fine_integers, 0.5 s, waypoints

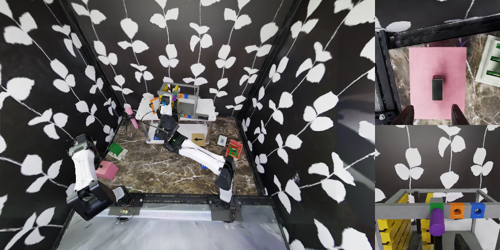R 358 21 495, 98 -17 14, -17 -99 -2, 35. L 158 478 170, 4 33 -94, 99 -16 -1, 39. Camera -125 -57 908, 64 0 -77, 2 -100 2
35791,2079,49548,19792,-1892,22798,3507,15828,47826,17043,-22007,-18720,-3689,3945

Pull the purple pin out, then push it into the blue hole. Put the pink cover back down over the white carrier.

39419,1414,49793,19708,-1750,22775,3600,16417,49272,13325,-22034,-18702,-3897,3958
